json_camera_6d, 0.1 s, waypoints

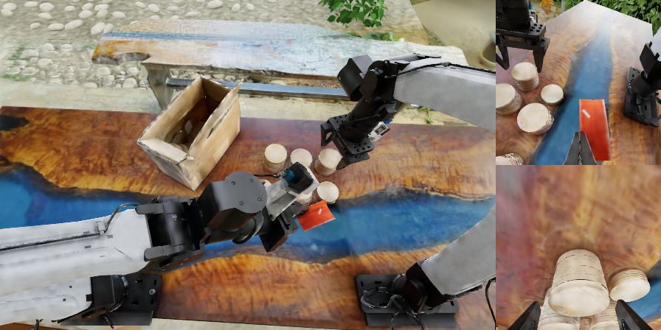R 214 -26 598, -17 51 84, 36 83 -43, 71. L 100 84 439, 85 -1 53, 36 73 -58, 1. Camera 580, 1 -46 -89
{"right": {"position": [0.214, -0.026, 0.598], "rotation": [0.917, -0.232, 0.324, 0.361, 0.828, -0.429], "gripper": 0.071}, "left": {"position": [0.100, 0.084, 0.439], "rotation": [0.382, -0.679, -0.627, 0.360, 0.734, -0.576], "gripper": 0.001}}

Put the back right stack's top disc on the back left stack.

{"right": {"position": [0.215, -0.025, 0.599], "rotation": [0.916, -0.233, 0.326, 0.363, 0.825, -0.432], "gripper": 0.072}, "left": {"position": [0.100, 0.084, 0.439], "rotation": [0.385, -0.681, -0.623, 0.358, 0.732, -0.579], "gripper": 0.000}}
